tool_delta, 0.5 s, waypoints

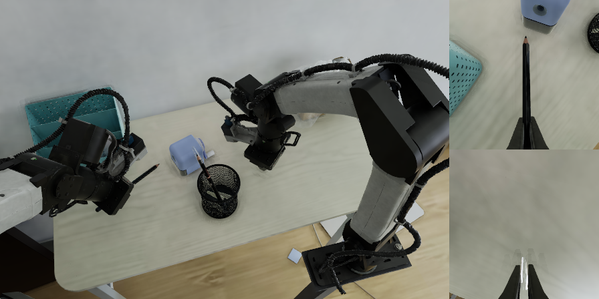R 94 711 409, -1 100 -3, 54 4 84, 9. L -207 654 315, 25 90 35, 81 1 -59, 6. Camera 740, 0 84 54, 100 0 0

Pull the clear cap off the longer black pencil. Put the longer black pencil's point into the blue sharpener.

R493502508497500498494 L497500501500498500494
